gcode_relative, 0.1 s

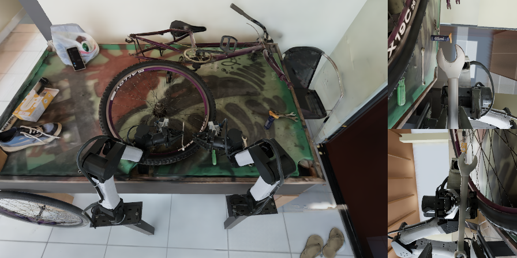R 291 -63 180, 34 94 -3, -4 -1 -100, 37. L 327 3 161, 24 -97 -6, 7 -5 100, 10. Camera -171 -30 978, 54 -3 -84, -7 -100 -1

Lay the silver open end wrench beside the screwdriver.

T1 G91 G1 X0.0 Y0.0 Z0.0 A0.0 B0.0 C0.0 S38.1
T2 G91 G1 X-0.6 Y0.5 Z-0.6 A0.0 B0.0 C0.0 S0.0
